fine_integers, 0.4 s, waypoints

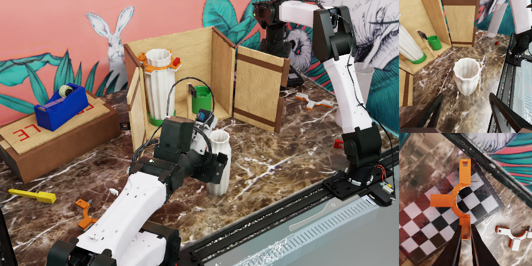R 499 -406 85, 20 -31 -93, -79 -61 3, 18. L 138 93 159, 44 -76 -49, -87 -50 -1, 85. Camera -474 480 797, 67 -40 -62, -51 -86 0
49863,-40627,8531,26128,-12788,4794,1779,13778,9295,15871,20266,-11794,11946,8472

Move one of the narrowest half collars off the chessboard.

45799,-43312,16041,28568,-7794,6607,456,13786,9301,15871,20269,-11791,11948,8470
